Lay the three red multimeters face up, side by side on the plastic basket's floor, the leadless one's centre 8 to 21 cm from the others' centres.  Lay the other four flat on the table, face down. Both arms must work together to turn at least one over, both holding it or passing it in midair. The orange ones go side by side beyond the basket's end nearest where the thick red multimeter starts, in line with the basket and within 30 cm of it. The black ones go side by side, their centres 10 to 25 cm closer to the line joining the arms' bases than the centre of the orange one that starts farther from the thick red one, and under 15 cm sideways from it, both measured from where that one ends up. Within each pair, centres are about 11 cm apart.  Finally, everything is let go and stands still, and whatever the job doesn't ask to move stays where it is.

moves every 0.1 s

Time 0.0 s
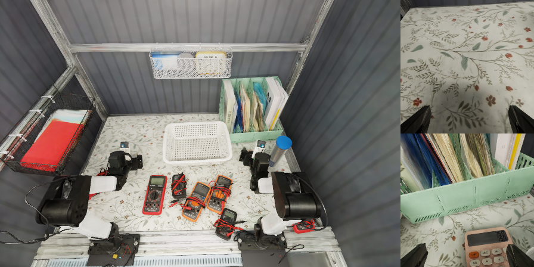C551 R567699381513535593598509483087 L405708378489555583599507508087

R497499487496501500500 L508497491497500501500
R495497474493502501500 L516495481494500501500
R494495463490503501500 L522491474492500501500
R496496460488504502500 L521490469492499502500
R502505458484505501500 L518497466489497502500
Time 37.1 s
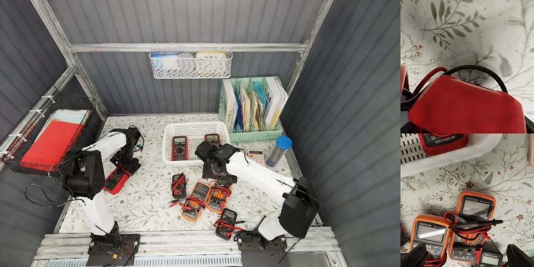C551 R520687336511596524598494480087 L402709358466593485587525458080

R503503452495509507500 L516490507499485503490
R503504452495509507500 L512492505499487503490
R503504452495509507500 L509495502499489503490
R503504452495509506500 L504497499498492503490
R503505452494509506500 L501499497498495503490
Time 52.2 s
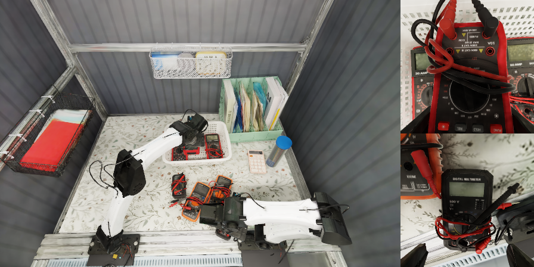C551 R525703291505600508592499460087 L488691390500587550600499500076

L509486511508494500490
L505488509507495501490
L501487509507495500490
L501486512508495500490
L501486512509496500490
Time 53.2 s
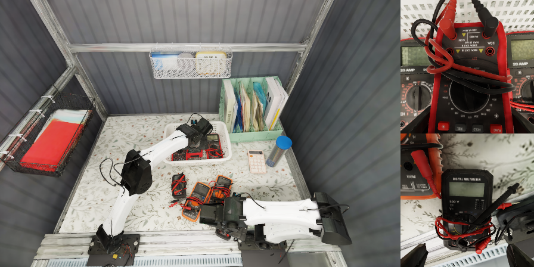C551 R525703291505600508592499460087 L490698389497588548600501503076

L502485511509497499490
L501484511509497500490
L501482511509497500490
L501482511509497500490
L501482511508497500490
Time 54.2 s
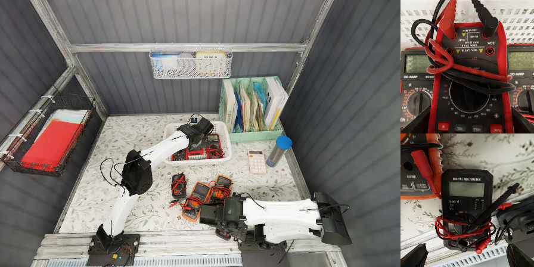C551 R525703291505600508592499460087 L491696392495584554600502506076

L500494500
L500494500
L500495499
L499496499
L500496499
L499496499
L500496499
L499497499
L500497499
L499497499
L499497499
L500497499
L500497499
L500497500
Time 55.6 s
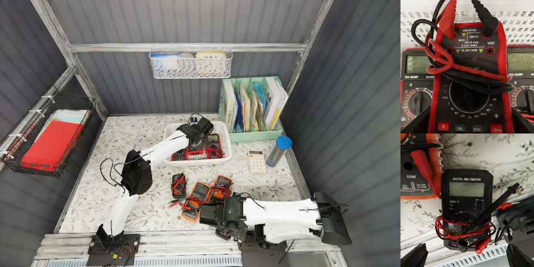C551 R525703291505600508592499460087 L491695392495584554600501507076

L500498500
hold
hold
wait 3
R498506500 L502512501
R496513499500501500500 L504522503
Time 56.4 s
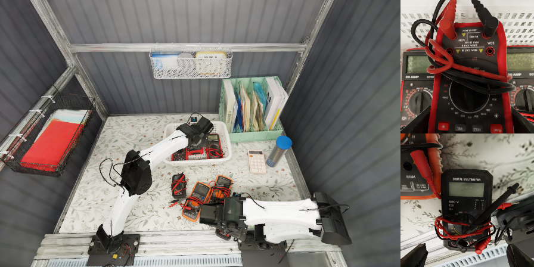C551 R525704291505600508592498460087 L491695392496584554600500506076

R496519500 L504531502
R495520501 L502538501
R493515502500501503500 L501537500
R492514502500501504500 L501531500
R493513502500501504500 L502525501
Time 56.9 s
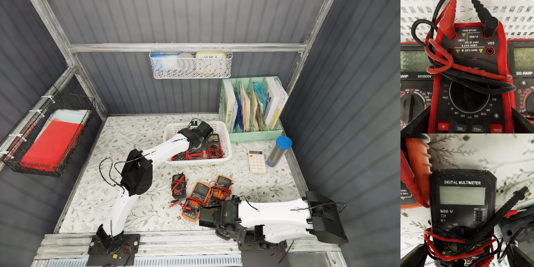C551 R525711290507599508592496461087 L491702392496584554600500506076

R494514502500501503500 L501524501
R494509502500501503500 L500520500
R494508502500501503500 L500517500
R495508502500501503500 L500516500
R496510502 L499517499
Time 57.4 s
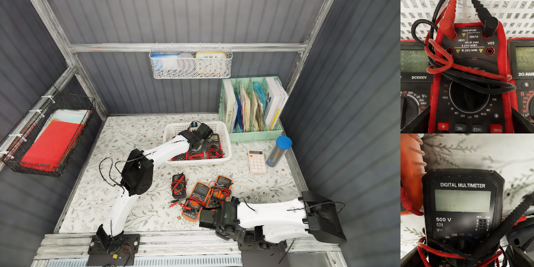C551 R525714290507599508592497461087 L491704392497583555600500506076

R497511502 L499518498
R496509502 L499517498
R495506502 L499514499
R495503502 L499514499
R496502502 L499514499
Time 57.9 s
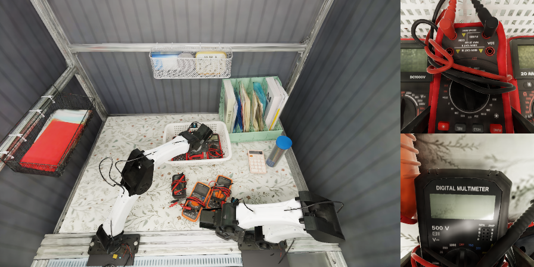C551 R525717290506599508592498460087 L491706392497583555600500506076

R497502501 L499514499
R498502501 L499512499
R498502501 L499509499
L500508500
L499507500
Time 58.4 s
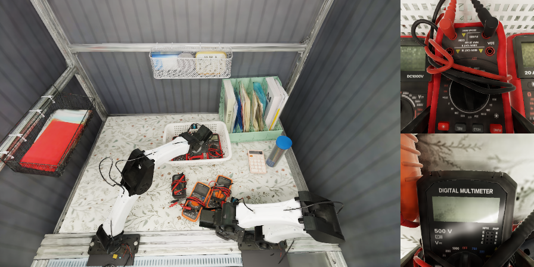C551 R525717291505600508591499460087 L491707392497584555600500506076

L499506499
L499506499
L499506499
L499505499
L499505499
L500505499
L500504499
L499504500
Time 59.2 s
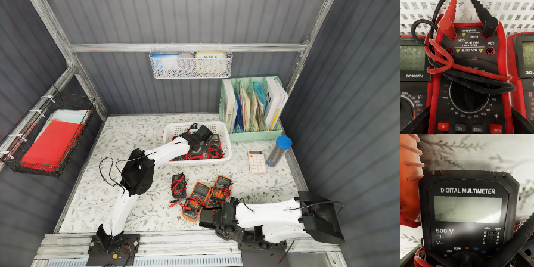C551 R524717291505600508592499460087 L491708392497584555600500506076

L499504500
L500502500
hold
hold
hold
R501500500500500500460 L500500500500500501514
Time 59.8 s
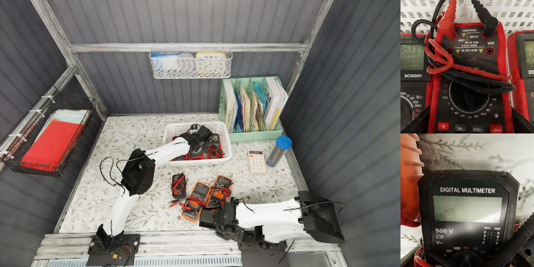C551 R524717291505600508592499460077 L491708392496584554600500506076

R501500500500500500460 L500500500500500501511
R500500500500500500460 L500500500500500501510
R500499500500500500460 L499503498
R500499500500500500460 L497506496
R500499500500500500460 L497507495497500502500
